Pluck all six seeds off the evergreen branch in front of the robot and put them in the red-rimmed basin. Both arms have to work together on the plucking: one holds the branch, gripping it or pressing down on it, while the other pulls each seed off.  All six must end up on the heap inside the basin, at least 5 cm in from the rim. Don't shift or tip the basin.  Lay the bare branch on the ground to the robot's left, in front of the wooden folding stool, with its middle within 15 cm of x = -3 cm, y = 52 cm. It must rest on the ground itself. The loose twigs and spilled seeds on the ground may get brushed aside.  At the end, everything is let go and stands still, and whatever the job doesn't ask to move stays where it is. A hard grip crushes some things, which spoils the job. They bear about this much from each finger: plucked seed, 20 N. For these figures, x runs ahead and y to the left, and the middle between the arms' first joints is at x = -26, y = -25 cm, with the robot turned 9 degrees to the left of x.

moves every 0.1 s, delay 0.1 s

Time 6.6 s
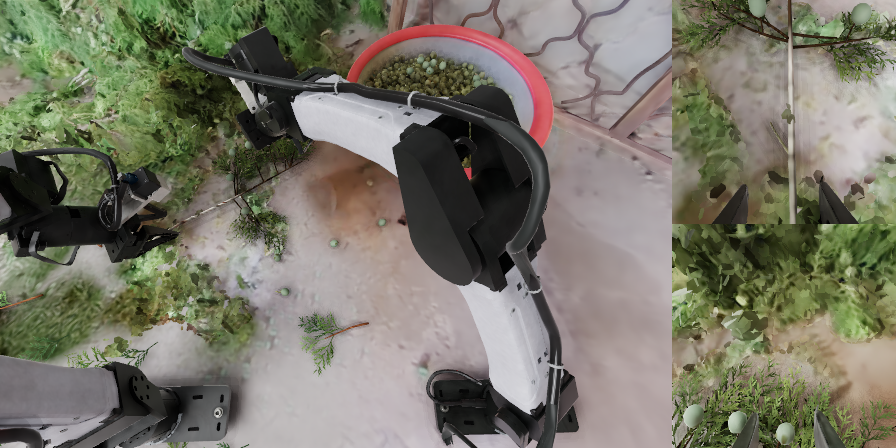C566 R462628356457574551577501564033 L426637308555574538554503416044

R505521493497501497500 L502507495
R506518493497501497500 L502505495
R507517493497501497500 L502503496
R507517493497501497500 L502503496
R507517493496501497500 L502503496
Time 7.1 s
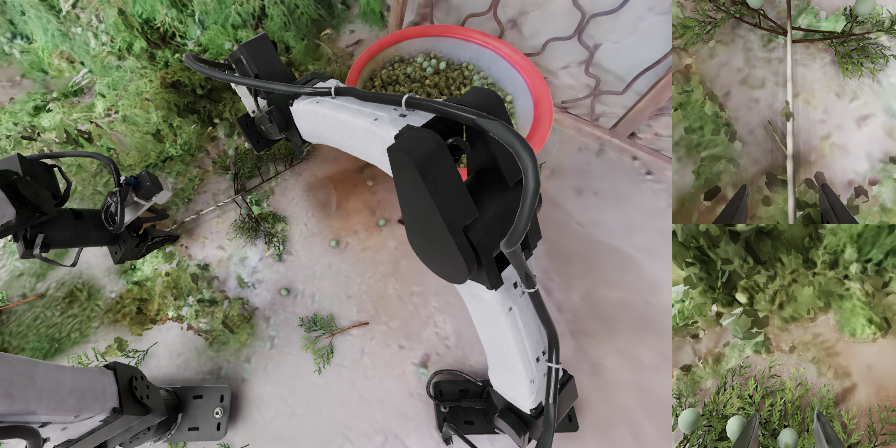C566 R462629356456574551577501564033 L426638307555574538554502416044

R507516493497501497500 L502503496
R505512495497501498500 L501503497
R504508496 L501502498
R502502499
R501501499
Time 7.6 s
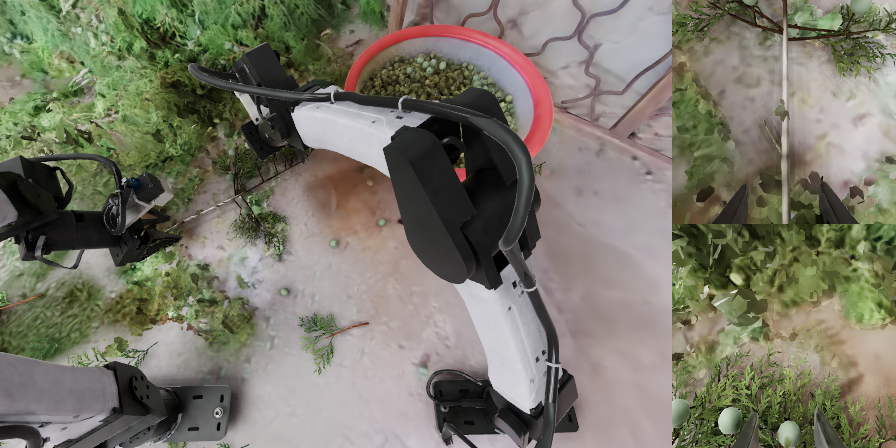C566 R463633355458576549577501564033 L426638307556574537554501416044

hold
hold
L499500500500500500460
L499500500500500500460
L500500500500500500481
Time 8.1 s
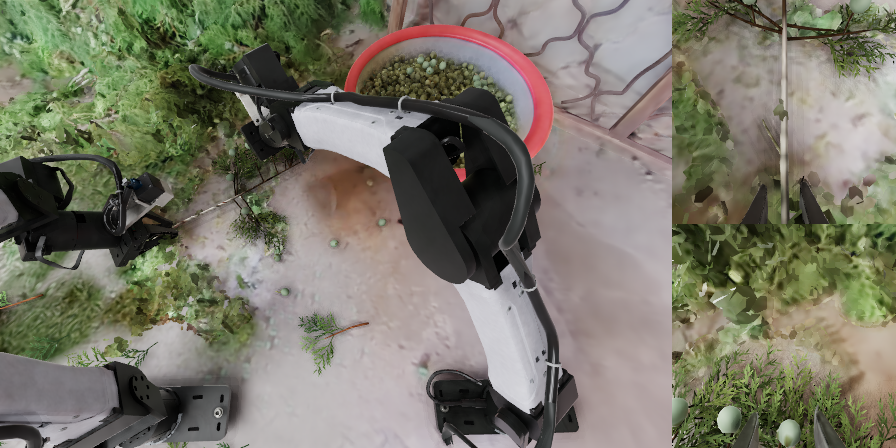C566 R463633354458576549577501564033 L426638306556574537554501416012

hold
hold
hold
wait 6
R500499500501500500495
R500499500501500500495
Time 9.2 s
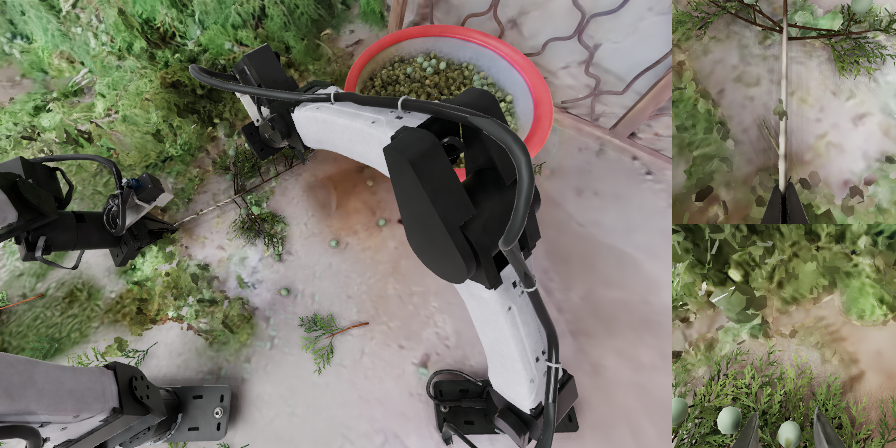C566 R463633354458577549577501564031 L426638306556574537555501416002

R500499500500500500494
R500499500500500500494
R500499500500500500494
R500499500500500500494
R500499500500500500494
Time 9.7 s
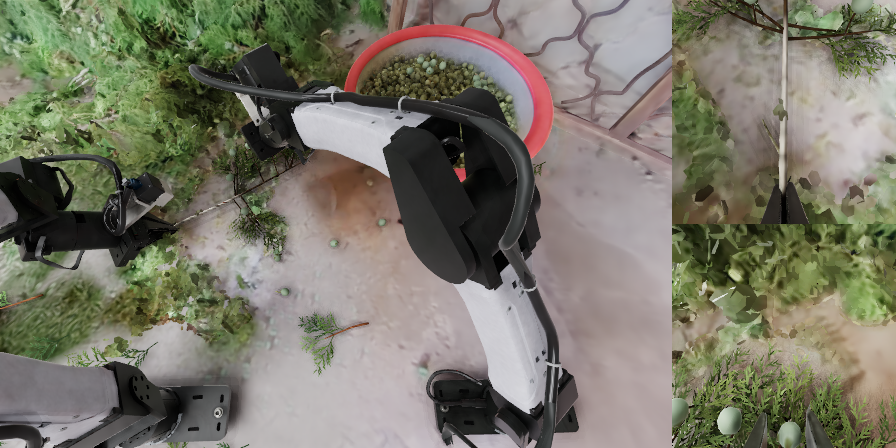C566 R463633354458577549577501564021 L426638306556574537555501416002

R500499500500500500494
R500499500500500500494
hold
hold
hold
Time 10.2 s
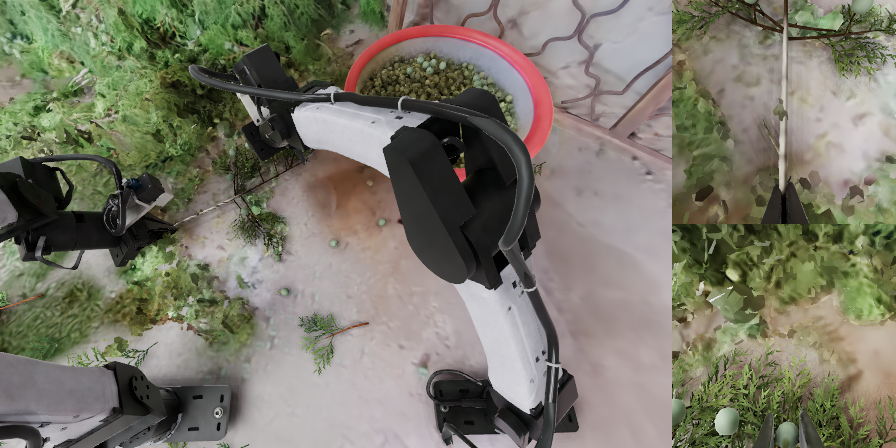C566 R463633355459577550577501563014 L426638306555574537555501416002

hold
R499487500
R499475500
R509457502501502501500
R516441506502503503500
R526436509503506504500
R532435514506508506500 L498499501498497499498
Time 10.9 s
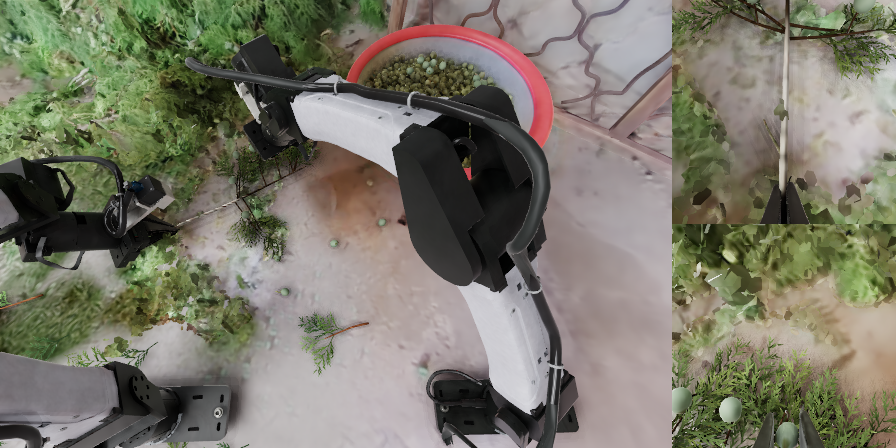C566 R467630351464582545578500563014 L427639306556574537552503415003

R538442519507510506500 L498500501499497499498
R530461513504507504500 L498500501
R534475508501507502500
R537481506500508501500
R545477506500509501500
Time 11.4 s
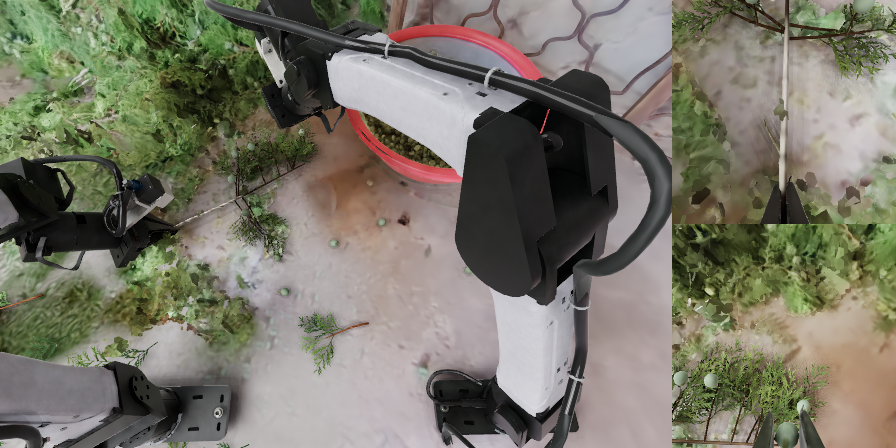C566 R478615356465579551583501555014 L427638306556574537554501416003

R534474507502507502500
R534472507503508502500
R537476505502508501500
R546478505501510501500
R537480506502508501500
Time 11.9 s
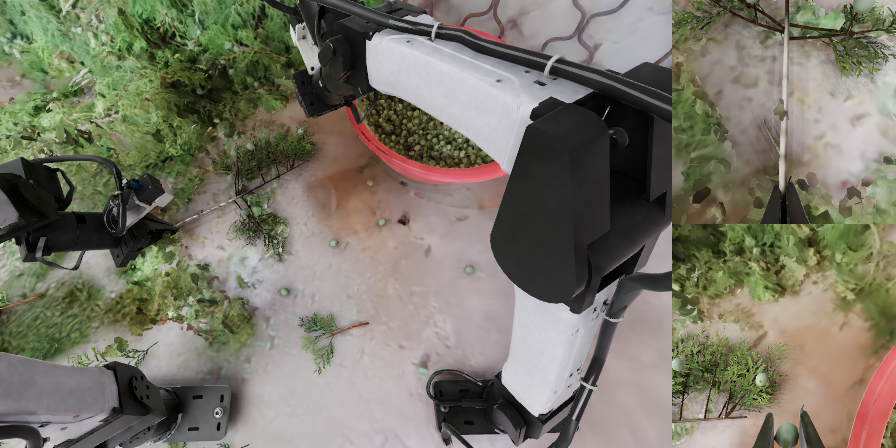C566 R492611357471580552588501547014 L427638306556574537554501416003

R537479506502508501500
R539481505502508501500
R547482505501509501500
R537483505502508501500
R536483504502507501500
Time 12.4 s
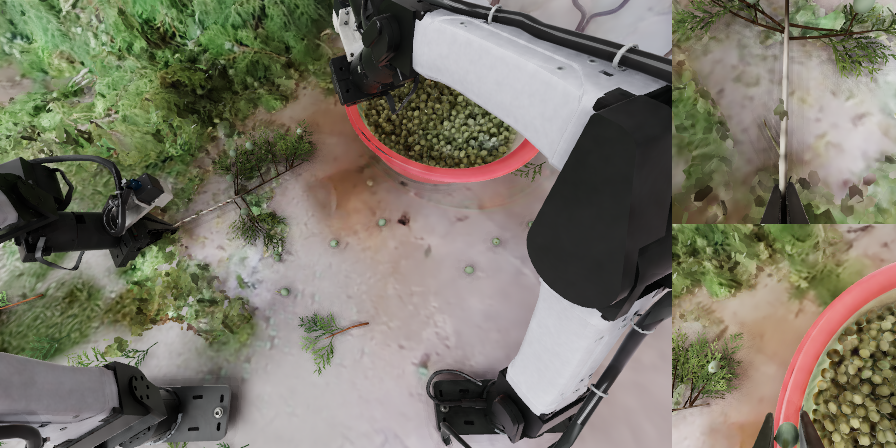C566 R509607360477580555593502536014 L426638306556574538555501416003

R538486503501508500500
R547487504501509500500
R537487504502507501500
R536487503502507500500
R537489502502507500500
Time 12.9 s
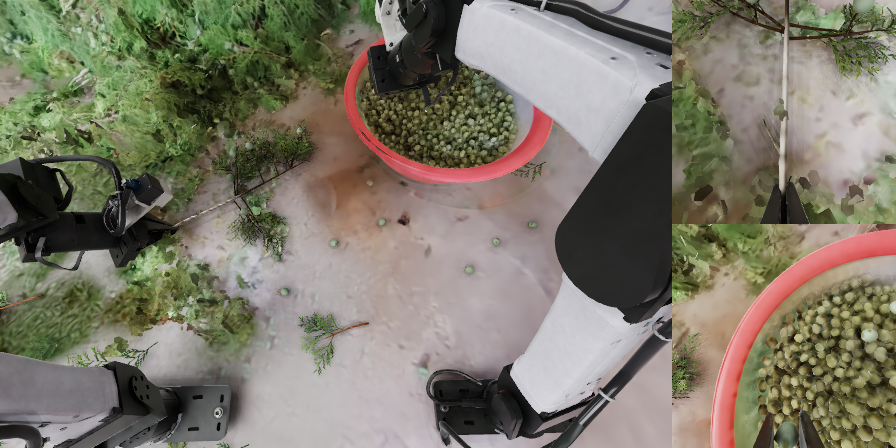C566 R521606362483581556596502527014 L426638306556574538555501416003

R546490503501509500500
R537490502502507500500
R536492502502506500500
R537494502502506500500
R542495504502507500500
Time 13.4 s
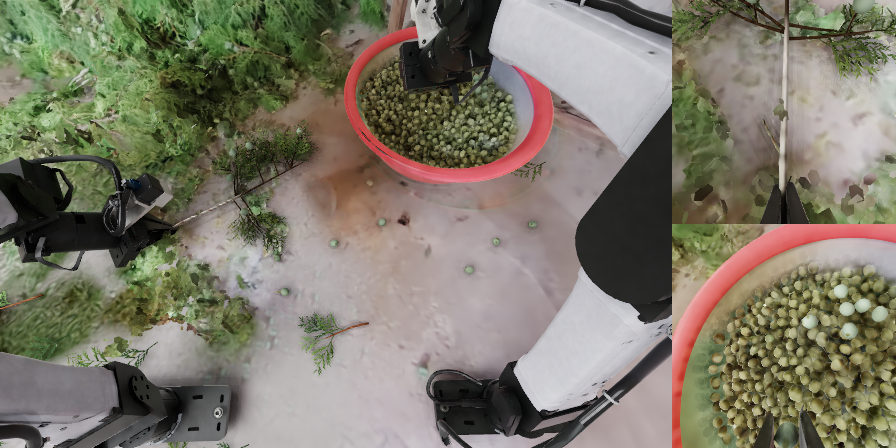C566 R535607363489583555599502517014 L426638306556574538555501416003

R535493503502506500500
R526497503503504500500
R519501502503502500500
R519504501502502500500
R519503501
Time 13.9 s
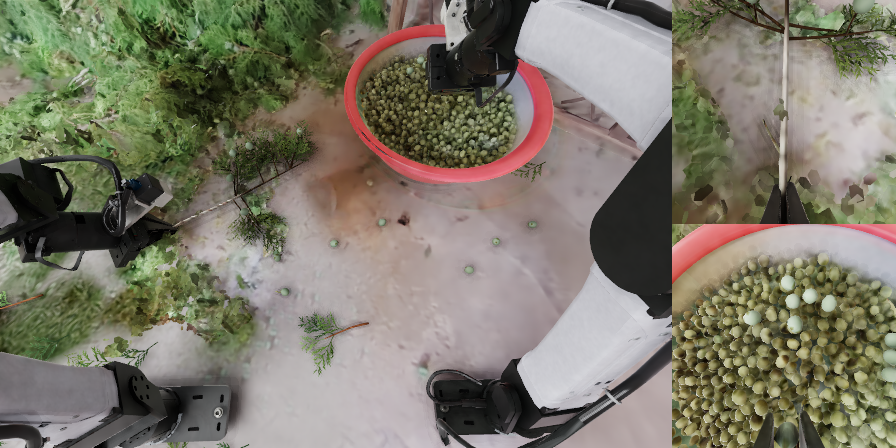C566 R545610364493583556600502509014 L426639306556574538555501416003

R516501501502501500500
R513501501502501500500
R512502500
R512502501502501499500
R513502500
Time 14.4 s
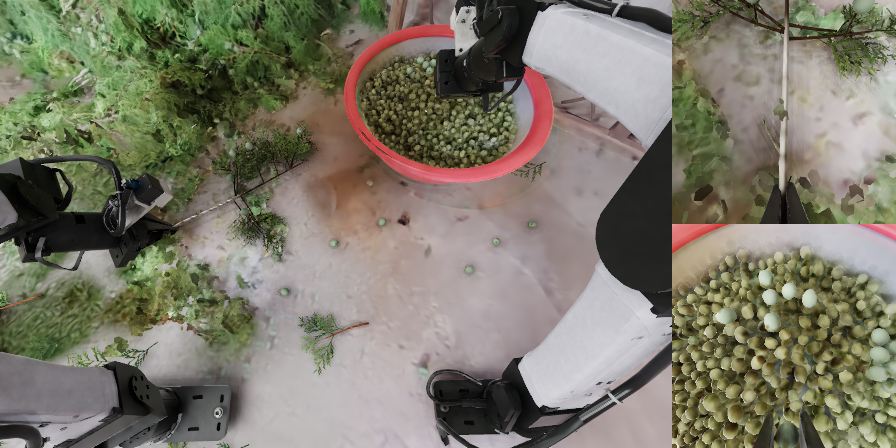C566 R549612364494582556600502507014 L426639306556574538555501416003

R513501501501501499500
R511501500
R509500501
R507500501
R507500500
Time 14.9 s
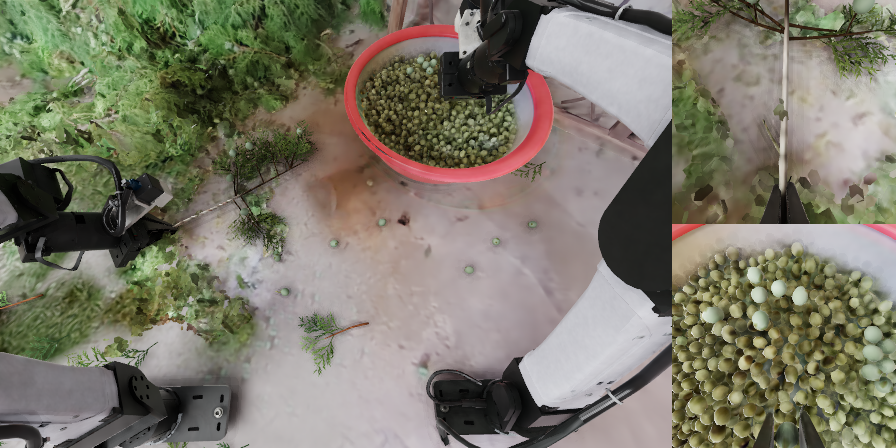C566 R550613364495582557600502506014 L426639306556574538555501416003

R507500500
R507500500
R506499501
R503498500
R501498500
hold
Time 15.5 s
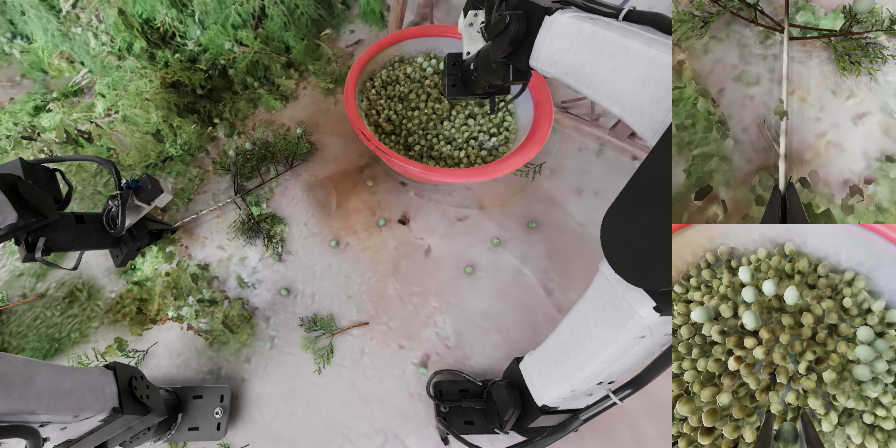C566 R552613364496582557600501506014 L426639306556574538555501416003

R500498500
R500497500
R500497500
R500497500
R500498500
R500497500
R500497500
R500498500
R500498500
R500498500
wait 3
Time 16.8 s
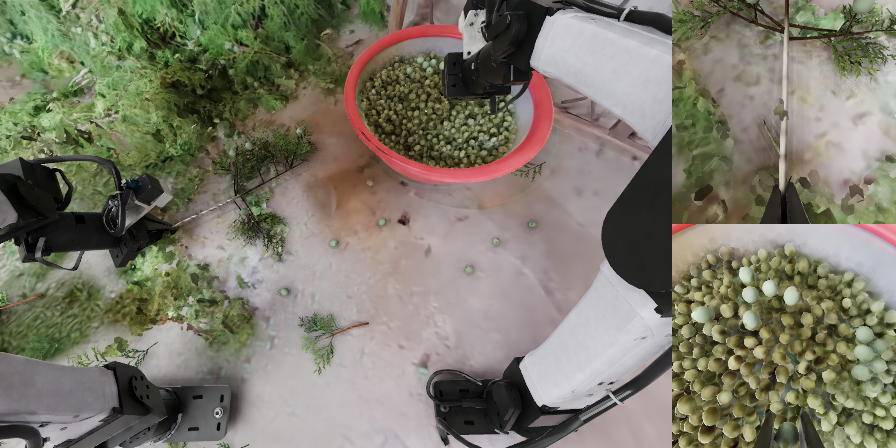C566 R552613364496582557600501506014 L426638306556574538555501416003

hold
R500497500500500500516
R500493500500500500516
R483480497501497501509
R465468494502493501500
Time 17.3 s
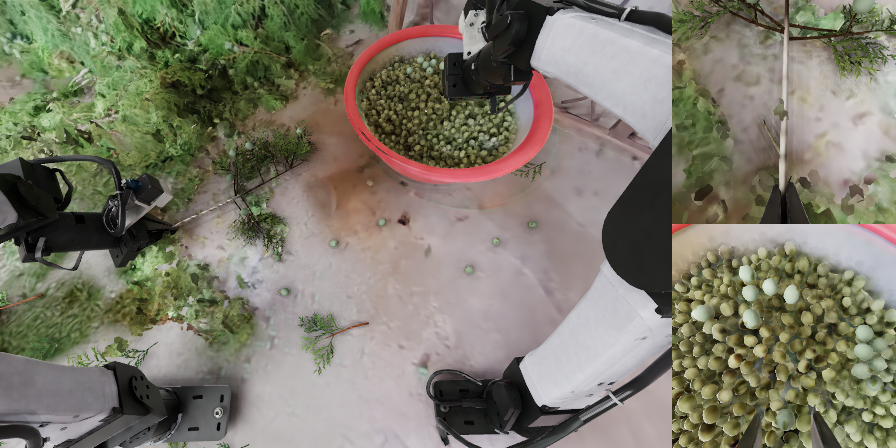C566 R552613363496583556600501506029 L426638306556574538555501416003

R454465497504491501500
R446467499506489501500
R451476498505491502500
R455486496503492501500
R454490496503492502500
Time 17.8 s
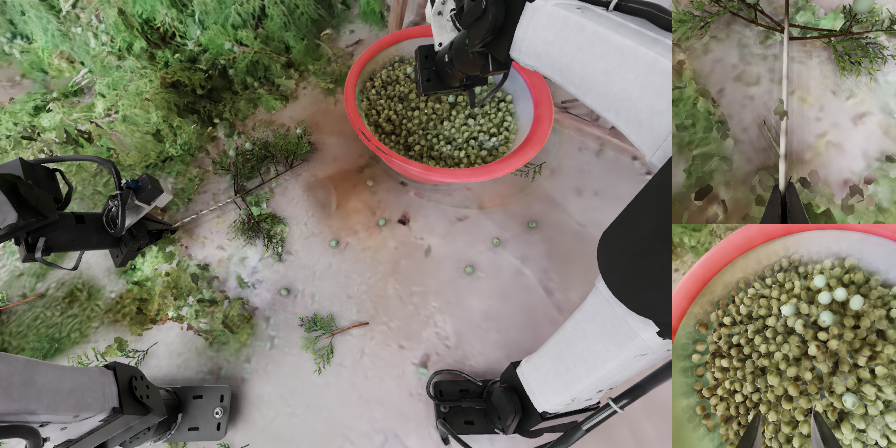C566 R536606360488582556598501519030 L426638306556574538555501416003

R454491496503492502500
R453492496503492502500
R453494496503492502500
R453496496503492502500
R453499496503492501500
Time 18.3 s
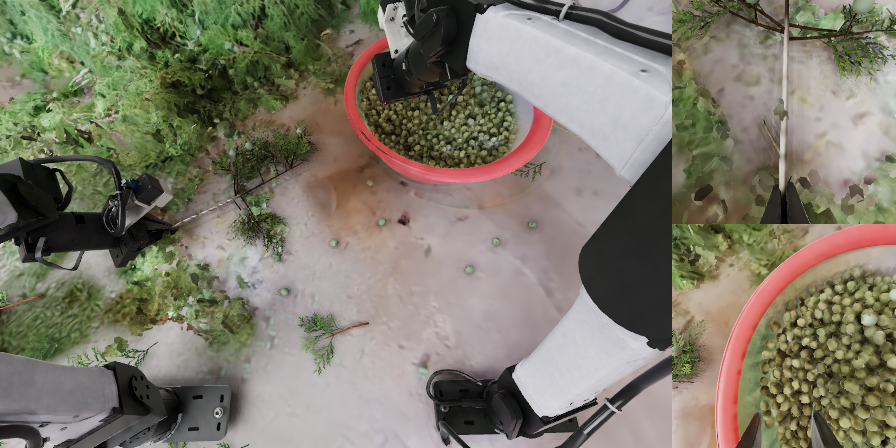C566 R517605356479580556594501533030 L426638306556574538555501416003

R452502495502492501500
R453505496501492501500
R453508497501493501500
R452511499501493500500
R453514498500493500500
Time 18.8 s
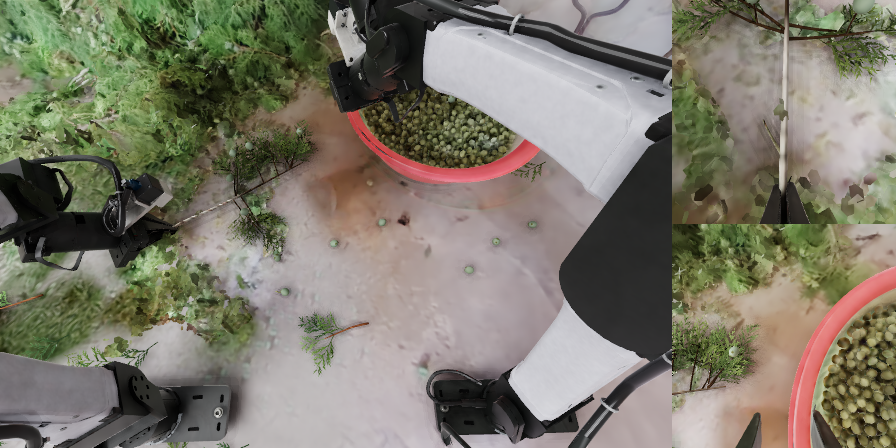C566 R500604352470578555589502545030 L426638306556574538555501416003

R452515497500492500500
R452514498500492500500
R452513498501493500500
R451514497501492500500
R450516496501492500500
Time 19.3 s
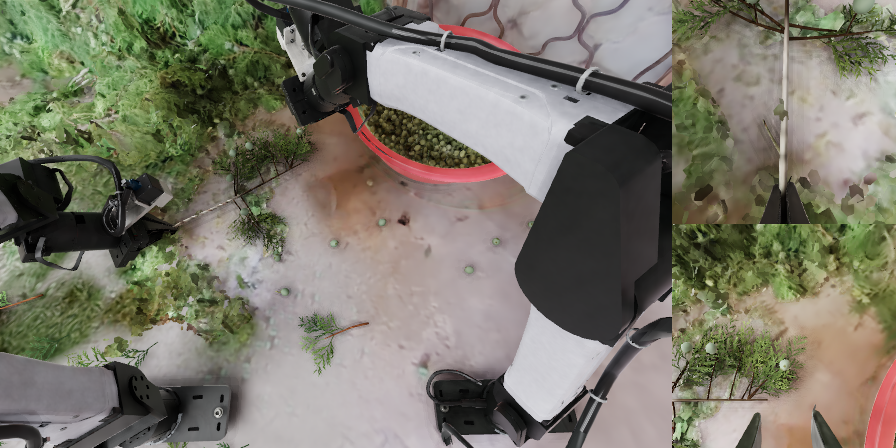C566 R484607350464577552584502555030 L426638306556574538555501416003

R451516496500492500500
R451518496500492499500
R451519495501492499500
R453520494501492499500
R458530495500492499500
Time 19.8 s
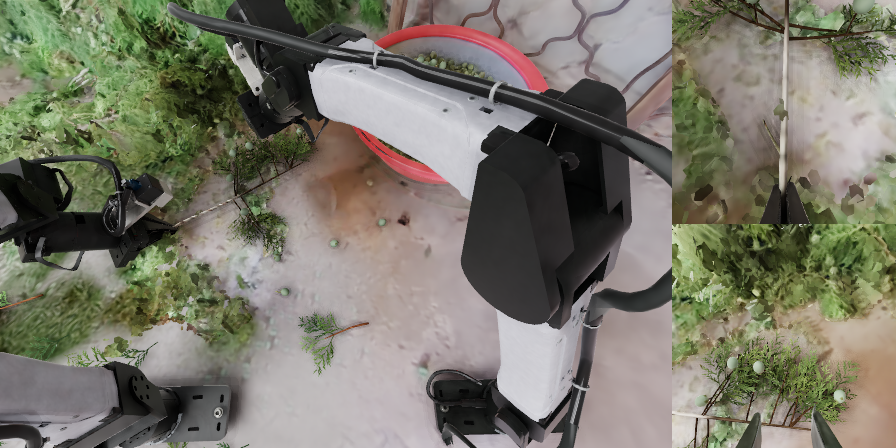C566 R467611347458576549577502564030 L426638306556574538555501416003

R463536497501493499500
R470539498500494498500
R480540500499496498500
R487537503499498498500
R492534505
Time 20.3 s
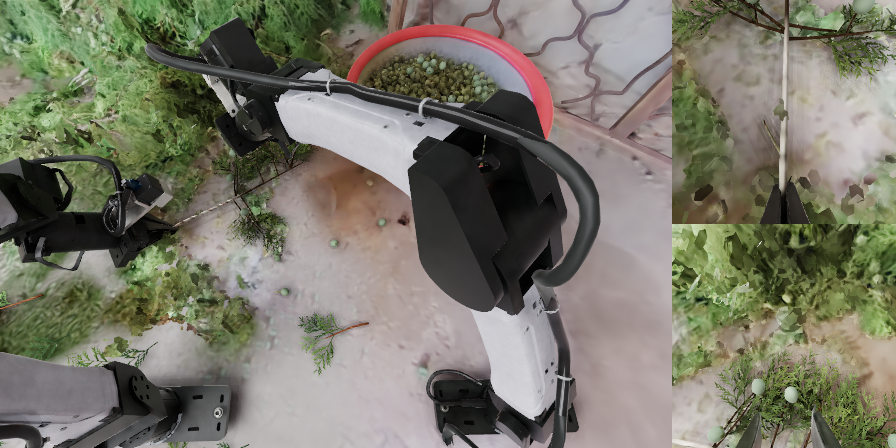C566 R456619347453574548573501569030 L426638306556574538555501416003

R495536503497500497500
R496537501497500496500
R497535501497500497500
R498532501497500497500
R499533501497500497500
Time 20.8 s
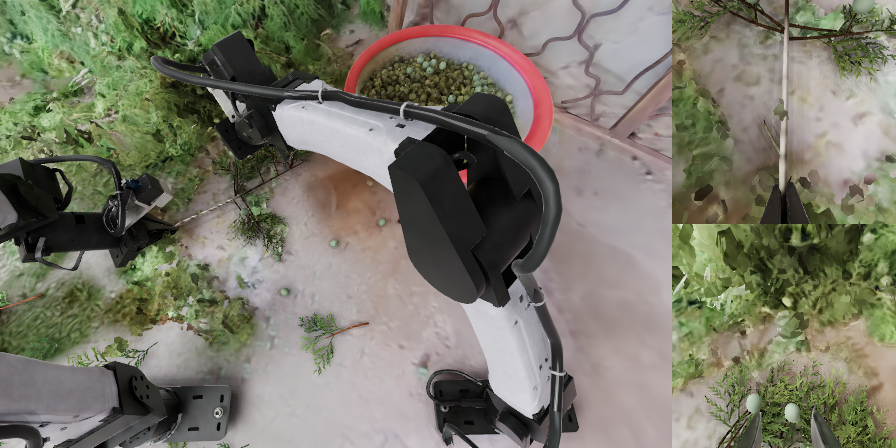C566 R455623349453573549573501569030 L426638306556574538555501416003

R500536501497500496500
R501538501496500496500
R502536500496500495500
R502532499496500496500
R502528499497500496500
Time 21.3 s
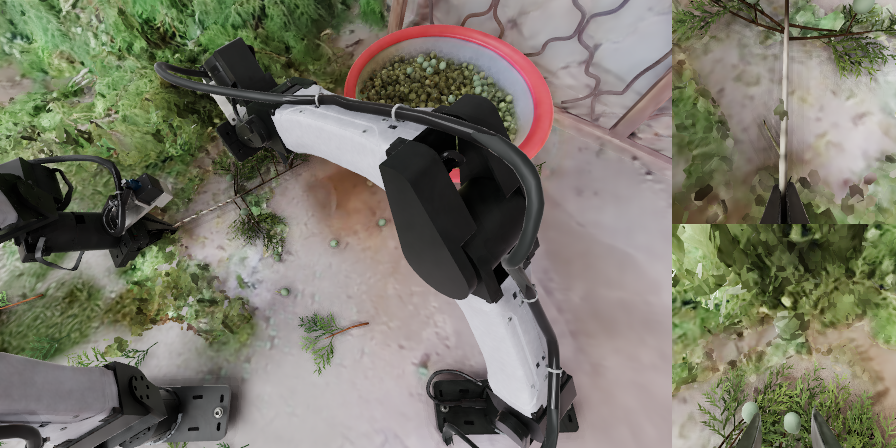C566 R454626349453574549573501569030 L426638306556574538555501416003

R502526499497500496500
R502527499497500496500
R502527499497500496500
R502523499497500497500
R501514499
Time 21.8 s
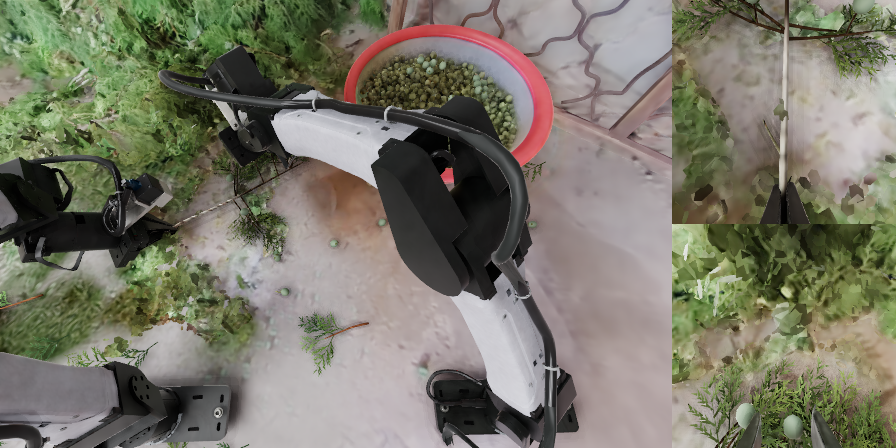C566 R455631349454575547573501569030 L426638306556574538555501416003

R500504500
hold
hold
R502499502500500500495
R504499503500500500495
R504500503500500500494
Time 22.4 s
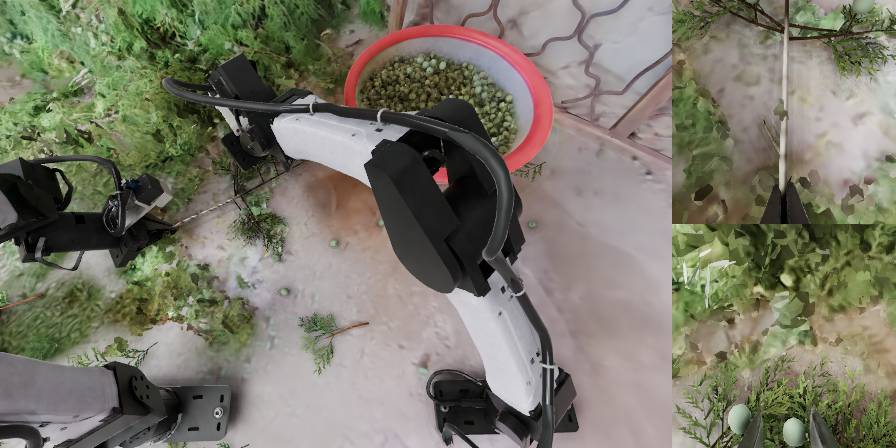C566 R455633349455576546573501569027 L426638306556574538555501416003

R502499501500500500494
R500500499500500500494
R499500498500500500494
R499499498500500500494
R499500498500500500494
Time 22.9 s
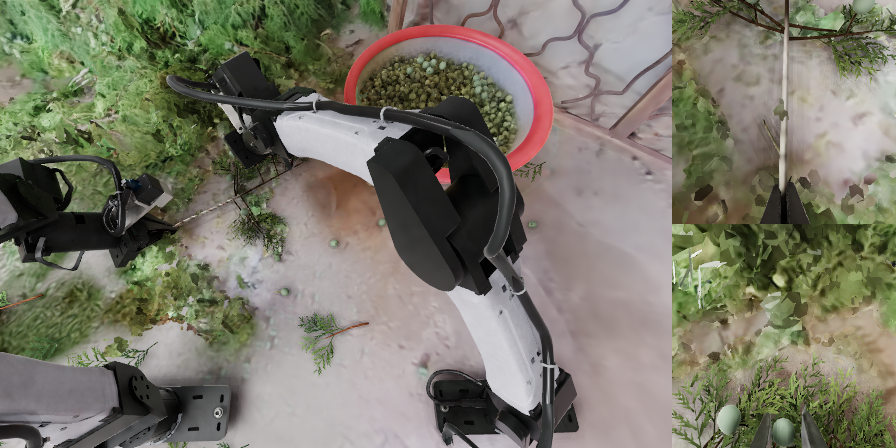C566 R456633350455576546573501569015 L426638306556574538555501416003

hold
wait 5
R501487500
R501475500
R511458503500502500500
R520441506501504501500
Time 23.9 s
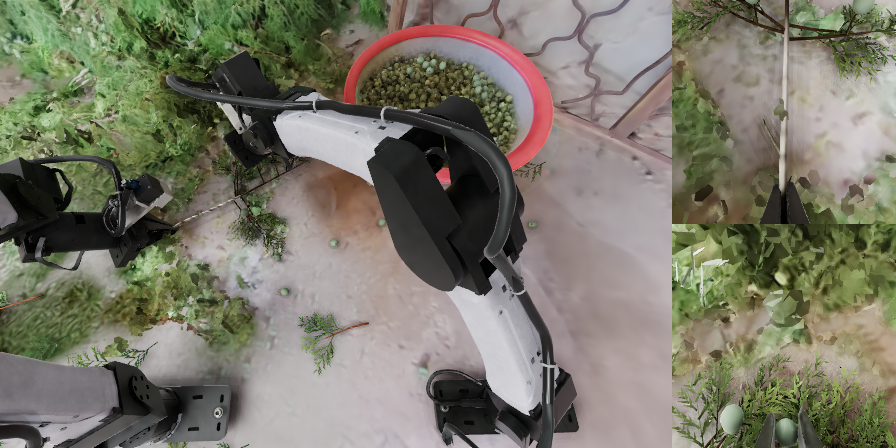C566 R457633349457578545573501569013 L426639306556574538553503415003

R528436510502506503500
R535434517505509505500 L498500501497497500498
R539439522506510506500 L498499502498497500498
R528457513504508504500 L497499502
R529468507502507503500 L497500502
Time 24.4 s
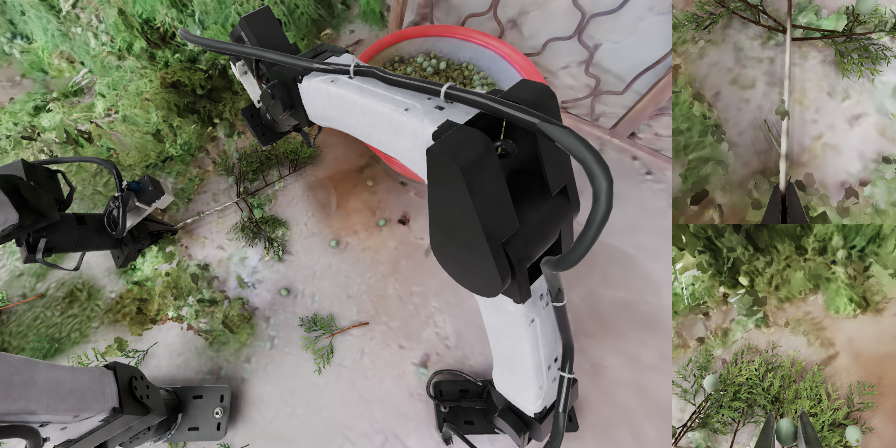C566 R469619352461579548578501563013 L427638306557573537554501416002

R532473505501507502500 L497500502
R541469508500509502500 L498500502
R530466509502508504500 L498500502
R530464510503508504500 L498499502
R533467507503508503500 L498499501
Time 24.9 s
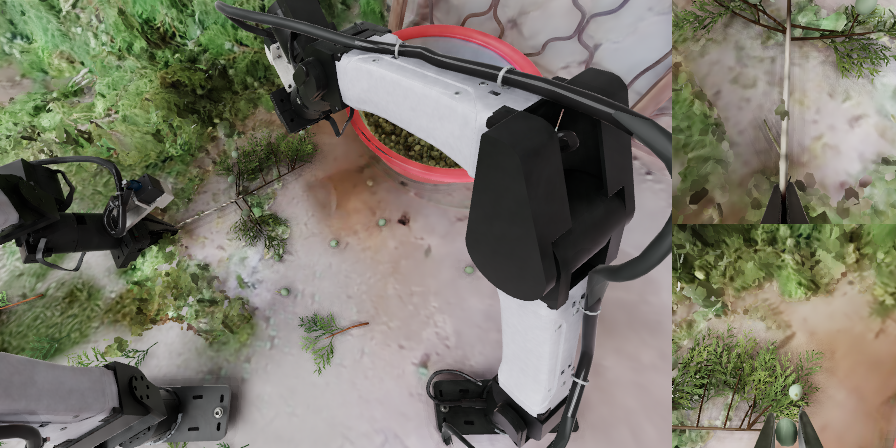C566 R481616354467580549584501555013 L427638306557573537555500416002

R541469508502509503500 L498499501
R532471507502507503500
R531471507502507503500
R533472506502507503500
R541471507502509502500
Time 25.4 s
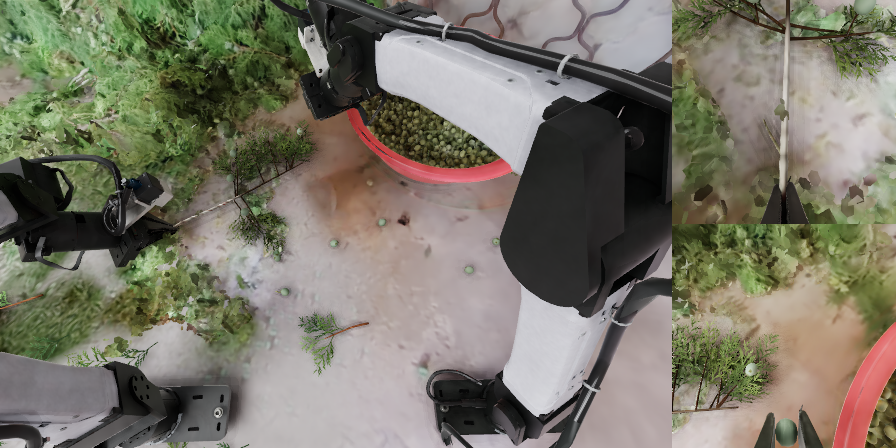C566 R494612356472581552588501547013 L426638306556574537555501417002

R531472506502507503500
R531473506503507503500
R533475505502507502500
R542476506502509502500
R531476506503507503500
